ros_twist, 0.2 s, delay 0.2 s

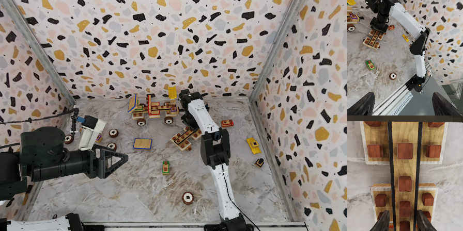R 479 -186 71, 10 -12 -99, -75 -67 0, 38. L 136 64 427, 42 -75 -51, -52 -66 54, 77. Camera -118 -107 907, 63 2 -77, 0 -100 -3

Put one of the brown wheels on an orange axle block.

right_twist: {linear: {x: 0.001, y: 0.000, z: -0.002}, angular: {x: 0.00, y: 0.00, z: 0.00}}
right_gripper: {position: 0.038}
left_twist: {linear: {x: 0.000, y: 0.000, z: 0.000}, angular: {x: 0.00, y: 0.00, z: 0.00}}
left_gripper: {position: 0.078}
